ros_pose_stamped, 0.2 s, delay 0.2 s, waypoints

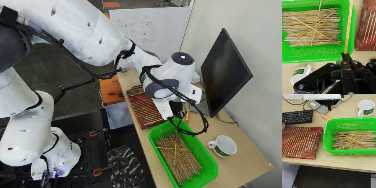R 555 -28 314, 17 1 -99, -6 100 0, 3. Camera 249 -327 875, 25 62 -74, 95 -31 6
pose: {position: {x: 0.5552, y: -0.0278, z: 0.3142}, orientation: {x: -0.028, y: 0.996, z: 0.001, w: 0.086}}
gripper: {position: 0.0027}

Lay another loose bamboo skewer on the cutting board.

pose: {position: {x: 0.5591, y: 0.0173, z: 0.2922}, orientation: {x: -0.030, y: 0.996, z: 0.004, w: 0.086}}
gripper: {position: 0.0000}
